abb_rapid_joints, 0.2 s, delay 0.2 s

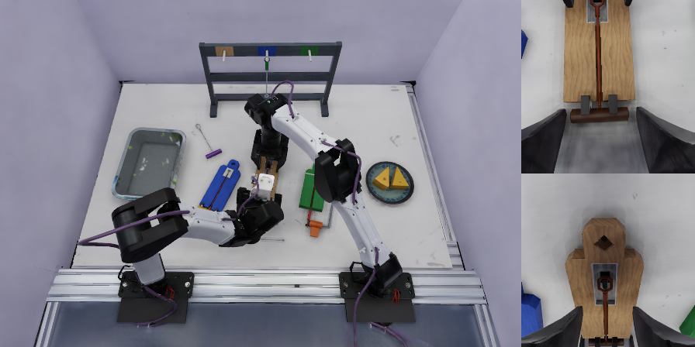R joints 36 143 133 -79 2 46, 357 -8 42, 1 0 -100, -18 -98 0, 54. L joints -66 100 40 13 -45 -37, 237 16 22, 83 -16 -54, -19 -98 0, 73. Camera -148 8 966, 46 1 -89, 0 -100 -1
T_ROB_R: MoveAbsJ [36.4,143.5,133.4,-78.9,1.6,46.3], vmax, fine, tool0;
T_ROB_R: g_MoveTo 53.6;
T_ROB_L: MoveAbsJ [-65.7,99.9,39.6,13.2,-45.0,-36.7], vmax, fine, tool0;
T_ROB_L: g_MoveTo 73.2;

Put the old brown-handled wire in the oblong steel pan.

T_ROB_R: MoveAbsJ [36.7,142.8,133.1,-79.3,1.1,46.8], vmax, fine, tool0;
T_ROB_R: g_MoveTo 52.7;
T_ROB_L: g_MoveTo 74.1;
